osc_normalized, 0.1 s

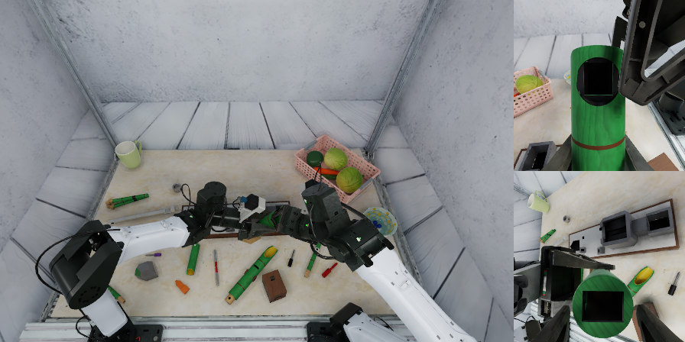R 226 -136 264, 55 49 -68, 0 -81 -58, 61. L 249 -107 214, -4 -98 -20, -100 5 -4, 39. Camera -127 -64 881, 65 0 -76, -1 -100 0

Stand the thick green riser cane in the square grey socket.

[0.027, 0.017, -0.026, 0.000, -0.007, 0.005, -0.30, 0.000, 0.000, 0.000, 0.000, 0.000, 0.000, 1.00]
